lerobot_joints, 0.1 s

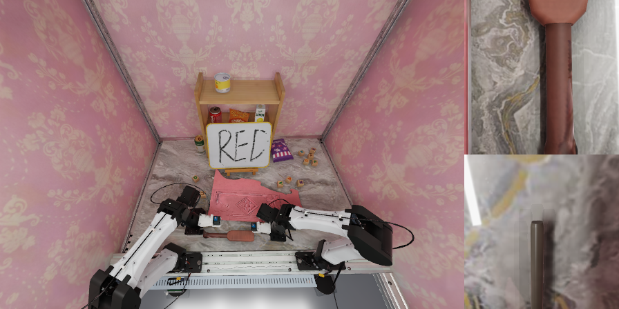R joints 58 85 40 -45 1 -27, 113 -125 20, 0 0 -100, 100 -9 0, 4. L joints -22 56 40 -66 21 71, 124 191 110, -1 -38 -92, -100 6 -2, 48. Camera -92 69 894, 62 0 -79, -1 -100 -1
{"right_j1.pos": 58.3, "right_j2.pos": 84.6, "right_j3.pos": 39.9, "right_j4.pos": -45.0, "right_j5.pos": 0.5, "right_j6.pos": -26.9, "right_grip.pos": 4, "left_j1.pos": -21.5, "left_j2.pos": 56.4, "left_j3.pos": 39.9, "left_j4.pos": -65.6, "left_j5.pos": 20.8, "left_j6.pos": 70.9, "left_grip.pos": 52}

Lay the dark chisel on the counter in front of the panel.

{"right_j1.pos": 58.4, "right_j2.pos": 84.6, "right_j3.pos": 39.7, "right_j4.pos": -45.3, "right_j5.pos": 0.5, "right_j6.pos": -26.7, "right_grip.pos": 0, "left_j1.pos": -21.5, "left_j2.pos": 56.4, "left_j3.pos": 39.9, "left_j4.pos": -65.6, "left_j5.pos": 20.8, "left_j6.pos": 70.9, "left_grip.pos": 52}
